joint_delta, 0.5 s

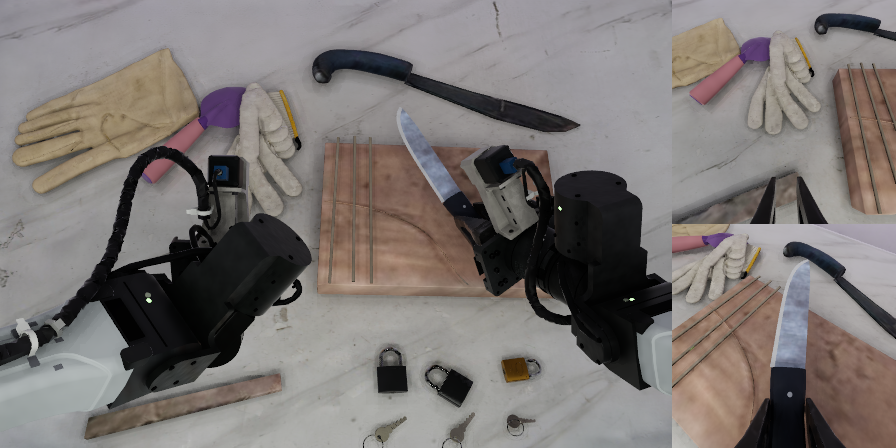R joints 17 74 25 14 -13 -13, 321 -167 85, 68 44 -59, 57 -82 5, 26. L joints -53 83 44 -13 -38 -38, 290 90 108, 77 -2 -64, -3 -100 -1, 14. Camera -1 1 723, 44 -2 -90, -1 -100 2

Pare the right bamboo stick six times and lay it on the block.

R509555473561506530474 L500500500500500500499
